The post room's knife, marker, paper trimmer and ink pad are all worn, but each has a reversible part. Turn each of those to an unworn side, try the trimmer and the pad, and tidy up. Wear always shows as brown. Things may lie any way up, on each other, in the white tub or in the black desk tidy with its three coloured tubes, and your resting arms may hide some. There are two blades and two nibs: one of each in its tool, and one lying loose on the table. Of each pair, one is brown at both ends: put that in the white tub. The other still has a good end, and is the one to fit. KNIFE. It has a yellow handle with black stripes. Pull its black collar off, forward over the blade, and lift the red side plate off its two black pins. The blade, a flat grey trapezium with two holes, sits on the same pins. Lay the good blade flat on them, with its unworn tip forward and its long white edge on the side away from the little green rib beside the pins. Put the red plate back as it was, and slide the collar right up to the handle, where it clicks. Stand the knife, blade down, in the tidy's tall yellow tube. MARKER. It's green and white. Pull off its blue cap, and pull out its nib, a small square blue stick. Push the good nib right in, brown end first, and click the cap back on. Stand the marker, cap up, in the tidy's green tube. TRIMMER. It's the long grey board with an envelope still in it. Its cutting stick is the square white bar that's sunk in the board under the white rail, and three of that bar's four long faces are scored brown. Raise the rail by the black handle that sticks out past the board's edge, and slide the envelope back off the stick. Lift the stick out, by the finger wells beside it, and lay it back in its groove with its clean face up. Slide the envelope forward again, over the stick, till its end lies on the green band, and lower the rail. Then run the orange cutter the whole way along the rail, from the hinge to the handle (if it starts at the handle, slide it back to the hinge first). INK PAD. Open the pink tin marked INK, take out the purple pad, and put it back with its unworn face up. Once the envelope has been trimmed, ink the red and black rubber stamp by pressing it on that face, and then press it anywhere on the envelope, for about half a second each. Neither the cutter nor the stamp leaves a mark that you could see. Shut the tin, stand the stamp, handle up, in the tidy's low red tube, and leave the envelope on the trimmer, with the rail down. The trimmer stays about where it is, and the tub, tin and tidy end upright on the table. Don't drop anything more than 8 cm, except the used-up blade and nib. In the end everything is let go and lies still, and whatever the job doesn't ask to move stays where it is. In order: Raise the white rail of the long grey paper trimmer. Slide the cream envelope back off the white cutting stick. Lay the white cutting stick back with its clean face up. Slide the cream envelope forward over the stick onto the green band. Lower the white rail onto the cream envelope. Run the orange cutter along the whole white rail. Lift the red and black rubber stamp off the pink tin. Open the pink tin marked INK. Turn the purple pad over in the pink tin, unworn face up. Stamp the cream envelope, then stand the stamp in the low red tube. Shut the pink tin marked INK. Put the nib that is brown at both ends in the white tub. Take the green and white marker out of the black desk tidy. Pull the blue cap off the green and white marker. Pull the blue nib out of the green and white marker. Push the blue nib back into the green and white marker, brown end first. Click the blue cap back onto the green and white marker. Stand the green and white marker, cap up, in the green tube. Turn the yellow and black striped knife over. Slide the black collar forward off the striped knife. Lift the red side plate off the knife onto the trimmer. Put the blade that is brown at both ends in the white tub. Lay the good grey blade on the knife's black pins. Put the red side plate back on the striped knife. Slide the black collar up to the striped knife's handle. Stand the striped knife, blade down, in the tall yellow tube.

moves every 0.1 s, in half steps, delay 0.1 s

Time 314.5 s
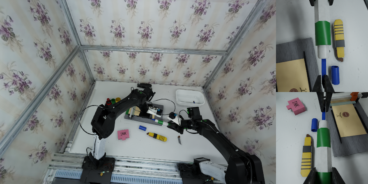C549 R552690341430565529537499593024 L525689352545588482460502408006

L514502497
L516502495
L518500494
L518500494
L520500494
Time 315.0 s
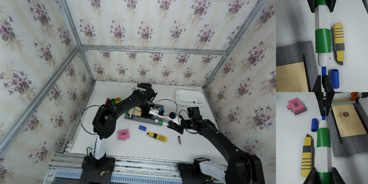C549 R552690341430565529537499593024 L527689351545588482461501408006

L520500494
L518500494
L514500497
L512500497
L512500497
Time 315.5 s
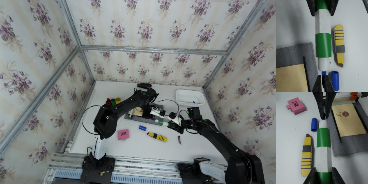C549 R552690341430565529538500593024 L529689351544588482462501408006

L512500497
L512500495
L512500495
L510498497
L510498497
L510498497
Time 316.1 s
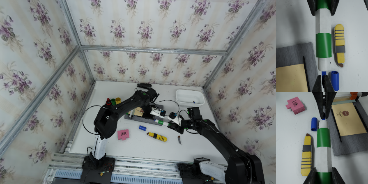C549 R553690341430566529538500592024 L529689351543589483462501407006

R498496500 L508498497
R498496500 L508496497
R498496500 L508496497
R498496500 L508496497
R498496500 L508496497
R498496500 L508496497
R498496500 L508496497
R498496500 L508496497
R498496500 L506496497
R498496500 L506496497
R498496500 L506498497500502496520
R498496500 L506498497500502496520
L496500502500500500513
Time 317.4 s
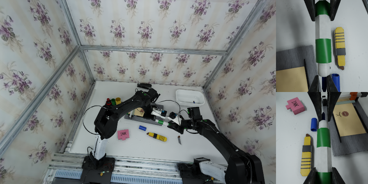C549 R552689341430565529538499593024 L532688349546587482460502408019

R502504498 L471508515499494508500
R502504496 L471510515501494510500
R502506496 L473510513501496510500
R504506498 L465490515501496510500
R504506498 L455470516501496510500
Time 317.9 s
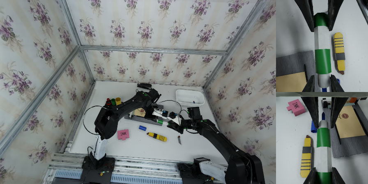C549 R552689341429564529537499593024 L533688349548586481460502408026

R504506498 L453450516501498508500
R504506498 L453440513503500508500
R504506498 L460458504501500508500
R504504498 L467478493501502508500
R504504500 L475492488499502508500
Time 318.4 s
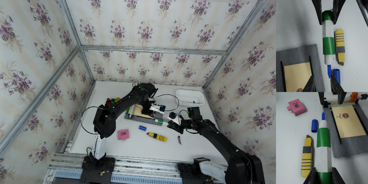C549 R552689341429564529537499593024 L528680353548586482462502408026

R504504500 L479494490501502508500
R504502502 L483492494501500506500
R502502502 L485492495
R502502502 L488492497
L490490501
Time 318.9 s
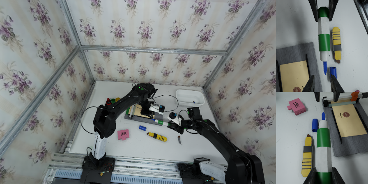C549 R552689341429565528537500593024 L527680352545587480461499408026

L494490501
L496492502
L498496502
hold
hold
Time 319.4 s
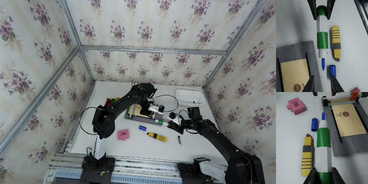C549 R552690341430565529538500593024 L525679352544588482461500408026

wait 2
R524496502500502500490 L486524499500500496520
R550494501498506498490 L470550497497500490520
R562490500496508498490 L457572494495500486511
R556486495496504500490 L462576498494500482500
R541486486496500502490 L476568500496502478500
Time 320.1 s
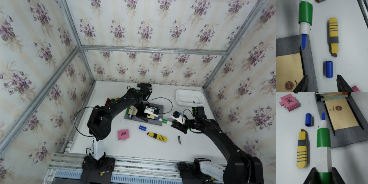C549 R561689342434567533544499590024 L518687351545587481463498407046

R521492484496496504490 L482562498498504476500
R502494484497494506490 L484556498498504476500
R493492487497492506490 L485550495498504476500
R491492491499494506490 L490540497498504478500
R491490493499494506490 L496532496498504480500
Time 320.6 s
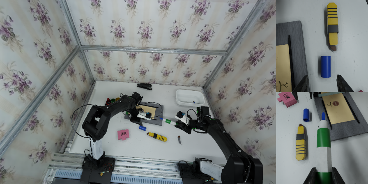C549 R565689341435569533545499590024 L510701350552583479465498407046

R491492495499496508490 L497524494498504482500
R494492497499496506490 L499522492496504484500
R496496498 L499518490497504488500
L499516490495504488500
L499518488495504490500
